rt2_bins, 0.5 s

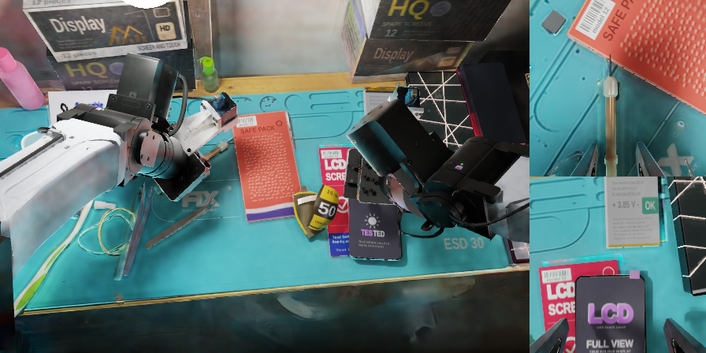R 320 -131 53, 44 -9 -89, -16 -99 2, 84. L 362 144 18, 20 -33 -92, -83 -56 2, 35. Camera 107 92 653, 34 -8 -94, -9 -99 5

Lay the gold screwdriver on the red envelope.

0 179 111 120 127 123 130 45 125 129 120 128 128 128 164
